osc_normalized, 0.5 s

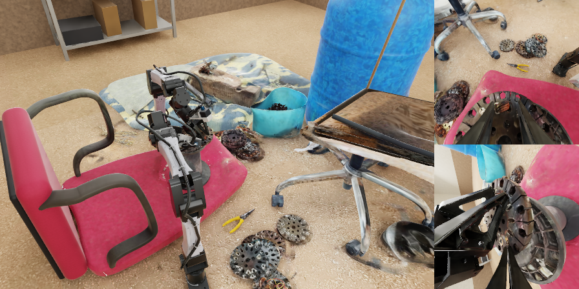R 59 5 326, 56 62 -55, -27 -49 -83, 0. L 144 -4 329, 51 -51 -69, -75 -65 -7, 34. Camera -88 -1002 1112, 21 75 -63, 96 -27 0

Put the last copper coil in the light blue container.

[0.000, 0.000, 0.000, -0.003, 0.001, 0.000, 1.00, 0.002, -0.011, 0.015, -0.025, -0.004, 0.003, 1.00]
